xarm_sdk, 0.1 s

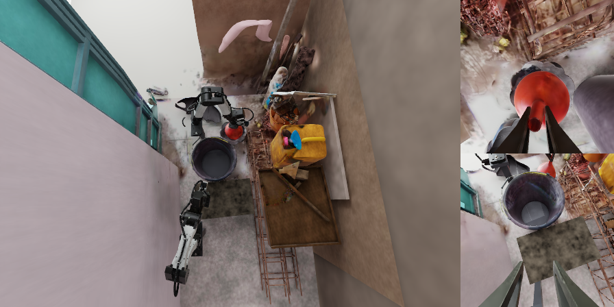R 74 -117 487, 14 54 -83, 97 -25 0, 44. L 300 395 233, 29 -9 -95, -29 -96 0, 21. Camera 225 -166 1711, 1 23 -97, 100 -3 0
right.set_servo_cartesian([73.8, -117.1, 486.5, 179.9, -34.1, 75.4])
right.set_gripper_position(396)
left.set_servo_cartesian([300.4, 395.1, 233.4, -179.8, -17.7, -17.1])
left.set_gripper_position(194)

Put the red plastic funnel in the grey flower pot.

right.set_servo_cartesian([73.8, -116.8, 486.7, 179.9, -34.1, 75.4])
right.set_gripper_position(399)
left.set_servo_cartesian([299.1, 394.9, 208.5, -179.8, -17.6, -17.0])
left.set_gripper_position(133)
